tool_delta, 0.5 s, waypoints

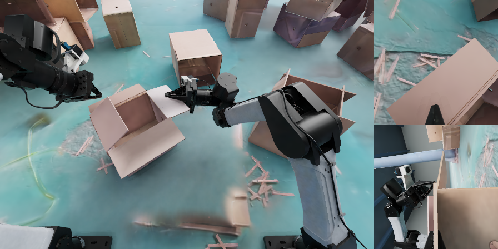R -68 385 386, -99 -11 -1, -11 98 -14, 3. L -282 350 358, 25 85 47, 96 -26 -4, 0. Camera 554, -1 82 57, 100 2 0

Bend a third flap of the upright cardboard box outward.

R498497499500500499497 L500500500500500500500
